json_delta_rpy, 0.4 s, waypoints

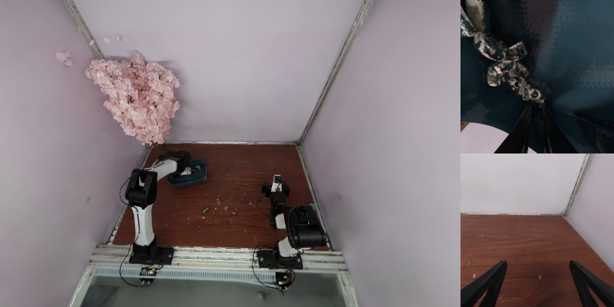R 363 -318 111, 97 -13 -22, -12 -99 7, 93. L 452 315 38, 28 52 -80, -90 -15 -41, 19. Camera -101 -86 930, 63 3 -77, 3 -100 -1

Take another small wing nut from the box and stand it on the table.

{"left": {"position": {"x": -0.5, "y": -0.2, "z": -13.0}, "rotation": {"roll": -0.2, "pitch": -0.5, "yaw": 0.1}, "grip": 0.20}}
